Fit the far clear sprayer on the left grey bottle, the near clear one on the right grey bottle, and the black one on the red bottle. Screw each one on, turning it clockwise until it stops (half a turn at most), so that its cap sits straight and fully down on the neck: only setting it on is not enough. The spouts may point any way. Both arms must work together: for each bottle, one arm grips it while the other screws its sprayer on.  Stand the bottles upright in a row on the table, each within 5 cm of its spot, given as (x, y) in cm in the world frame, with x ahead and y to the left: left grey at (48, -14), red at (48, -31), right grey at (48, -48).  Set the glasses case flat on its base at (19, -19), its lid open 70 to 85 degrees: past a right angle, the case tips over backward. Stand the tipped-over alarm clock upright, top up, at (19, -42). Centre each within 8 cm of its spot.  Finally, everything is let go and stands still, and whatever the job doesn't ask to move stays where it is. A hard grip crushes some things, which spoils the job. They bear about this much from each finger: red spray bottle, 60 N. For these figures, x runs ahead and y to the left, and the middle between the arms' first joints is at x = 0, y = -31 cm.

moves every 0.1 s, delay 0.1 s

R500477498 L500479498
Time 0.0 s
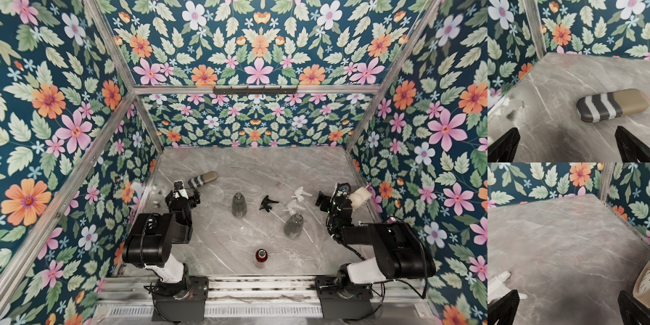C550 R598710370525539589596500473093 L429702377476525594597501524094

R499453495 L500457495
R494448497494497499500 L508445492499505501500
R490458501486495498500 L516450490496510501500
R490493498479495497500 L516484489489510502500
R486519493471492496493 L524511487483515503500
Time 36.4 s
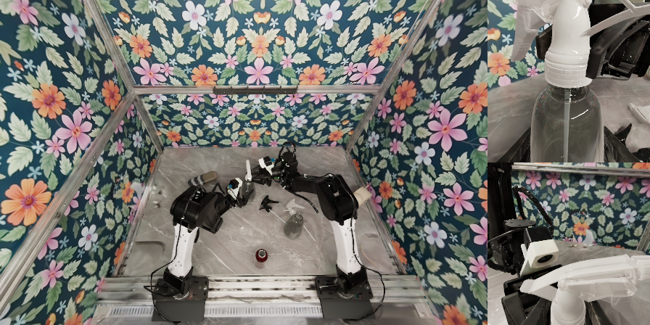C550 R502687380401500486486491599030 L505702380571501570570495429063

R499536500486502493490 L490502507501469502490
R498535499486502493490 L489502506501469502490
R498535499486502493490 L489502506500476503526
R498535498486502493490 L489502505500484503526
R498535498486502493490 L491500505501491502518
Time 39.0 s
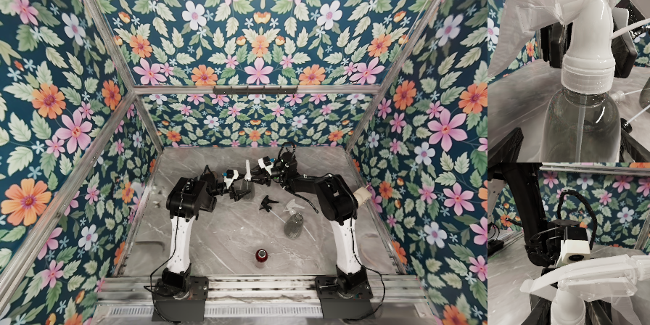C550 R501687380401500488488491599030 L504703383599501516516495401086

R500535498485501494490 L502502491501508501484
R500535498486501494490 L502502495502505500484
R500534497486501493490 L503502496502504500484
R500534497486501493490 L502501500502502500484
R500535497486501493490 L502501500503502500484
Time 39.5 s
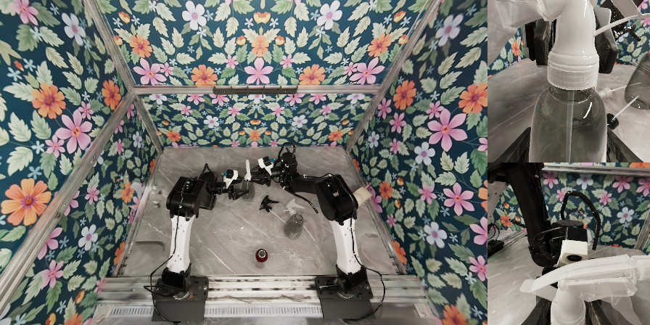C550 R501687380401500488488491599030 L504703381600501507507494400065

R500535498485501493490 L502501500503502500484
R500535498485501493490 L502501500503502500492
R500535498485501493490 L502501500503502500492
R500536497485504493490 L502500501503495500492
R500536497485507493490 L502501502503487500490
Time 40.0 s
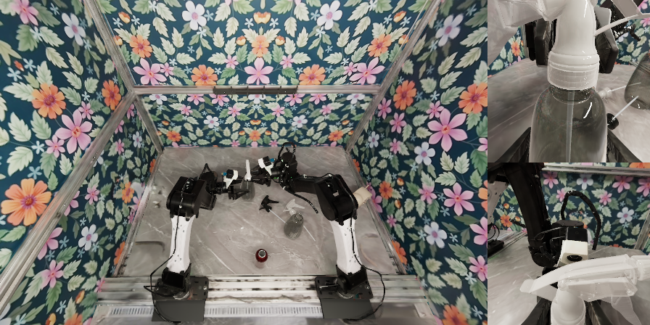C550 R501687380401500488488491599030 L504703381600501507507494400064

R500537497485509492490 L502501502502480500490
R501538498484511492490 L501500504502475500490
R501539499483512491490 L499501507501473501490
R501540500483513491490 L499501509501472501490
R501541501483513491490 L498501510501471501490
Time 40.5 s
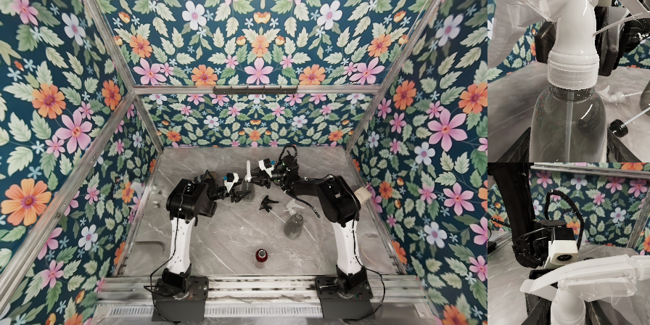C550 R502687379400500496496490599030 L504703380596500526526494404064

R501542502483514490490 L497501511502471502490
R500543502483514490490 L495501512502470502490
R499544501482515490490 L494501512501469502490
R499546501482515490490 L493501512501468502490
R498547500482515490490 L491501511501468503490
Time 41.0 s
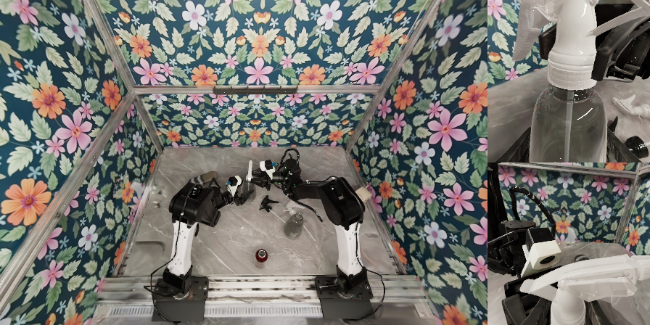C550 R503687379400500509509491599030 L506703380584500554554494416064

R497547499482512490490 L490501511501475503525
R496547499483509490490 L490501510501481503525
R496547498483506490490 L491501509501488503517
R497547497483504490490 L495497503502494502500
R498547496482503490490 L498495500503497502500
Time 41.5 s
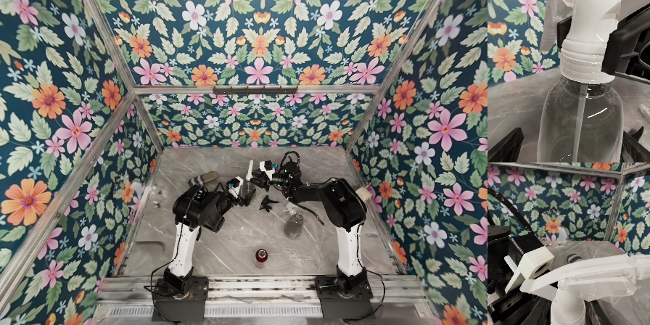C550 R502687380401500516516491598030 L505705383572503569569494428087

R498547496482503490490 L499495499503497502500
R498547496482503490490 L499495499503504501500
R498547496482503490490 L500495498503511501500
R498547496482503490490 L501495497503518501500
R499547496483503490490 L502495497503522501500
R499547495482502490490 L503496496503524501500
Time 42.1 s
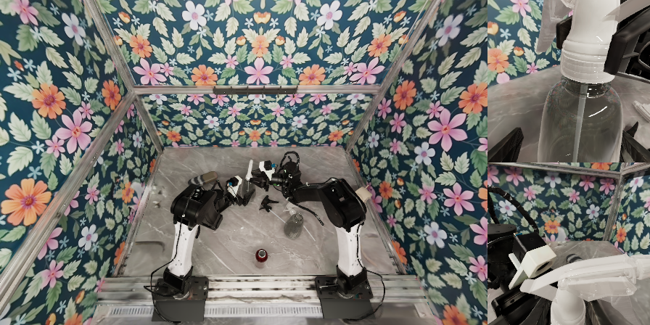C550 R502687380401500517517491598030 L504704383578503562562494422087

R500547495482502490490 L504496494503525500500
R500547495482502490490 L504497493502525500500
R500547495482502490490 L504498492502526500500
R500547495482502490490 L503499491502526500500
R500547495482502490490 L503500491501526500500
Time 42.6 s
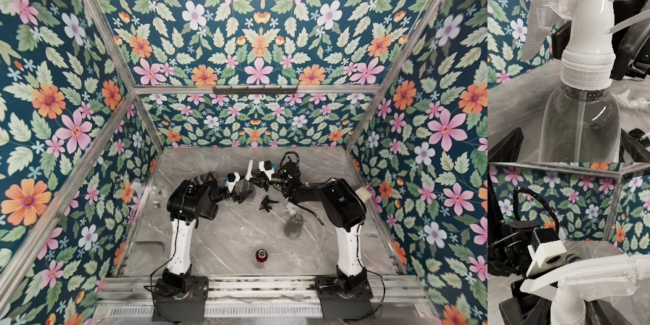C550 R502687381402500518518491598030 L504703383594501534534496406087

R500547495482502490490 L502501490500526501500
R500547494482501490490 L502501490499526501500
R500547494482501490490 L502501490499519501492
R500547494482501490490 L502503490499513500492
R500547495482502490490 L502503490498507500484
